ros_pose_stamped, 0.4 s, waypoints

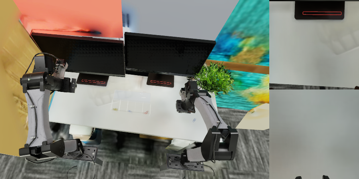R 281 -273 99, 11 9 -99, 5 -100 -8, 25. L 274 359 305, 48 2 -88, 0 -100 -2, 91. Camera -107 -3 966, 51 2 -86, 8 -100 2
right_pose: {position: {x: 0.2811, y: -0.2731, z: 0.0992}, orientation: {x: -0.997, y: -0.024, z: -0.055, w: 0.042}}
right_gripper: {position: 0.0253}
left_pose: {position: {x: 0.2741, y: 0.3590, z: 0.3054}, orientation: {x: -0.968, y: 0.002, z: -0.249, w: 0.010}}
left_gripper: {position: 0.0912}

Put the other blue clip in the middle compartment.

right_pose: {position: {x: 0.2617, y: -0.3743, z: 0.0591}, orientation: {x: -0.987, y: 0.156, z: -0.023, w: 0.007}}
right_gripper: {position: 0.0259}
left_pose: {position: {x: 0.2741, y: 0.3590, z: 0.3054}, orientation: {x: -0.968, y: 0.002, z: -0.249, w: 0.009}}
left_gripper: {position: 0.0916}
